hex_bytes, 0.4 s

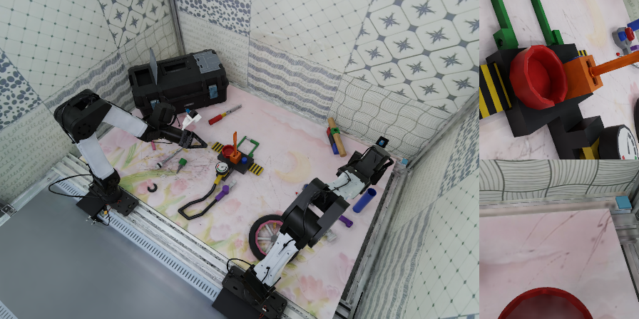R 450 836 528, 52 57 63, 78 -1 -63, 67. L -146 884 644, 91 40 -13, 25 -76 -60, 69. Camera 964, 0 84 55, 100 0 0

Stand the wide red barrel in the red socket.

8028007FE80080080041580080080080080080039C
